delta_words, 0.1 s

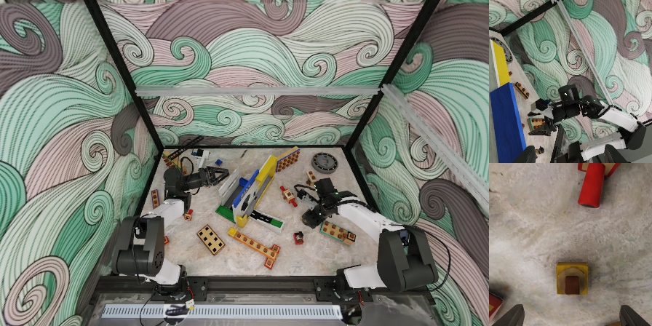R 285 822 381, -16 97 20, 77 0 64, 75. L -78 590 452, 97 -8 25, 4 -88 -47, 53. Camera 876, -1 76 65, 100 1 0

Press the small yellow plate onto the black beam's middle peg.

R left 3 down 16 away 5 tipaway 0 open 1 L right 0 open 1
